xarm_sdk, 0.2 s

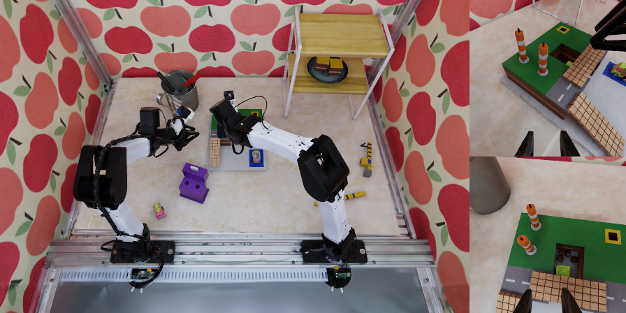R 420 28 137, 69 14 -71, 15 -99 -4, 28. L 405 158 104, 49 -71 -51, -80 -60 7, 26. Camera -177 -2 968, 48 1 -87, 0 -100 -1
right.set_servo_cartesian([419.7, 28.3, 137.2, -176.7, -44.6, 6.6])
right.set_gripper_position(253)
left.set_servo_cartesian([405.5, 158.2, 103.5, 172.3, -59.2, -46.8])
left.set_gripper_position(237)

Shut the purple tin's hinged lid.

right.set_servo_cartesian([396.8, -14.4, 140.7, -172.5, -41.1, -5.1])
right.set_gripper_position(258)
left.set_servo_cartesian([386.5, 162.8, 113.8, 172.1, -48.7, -42.7])
left.set_gripper_position(0)
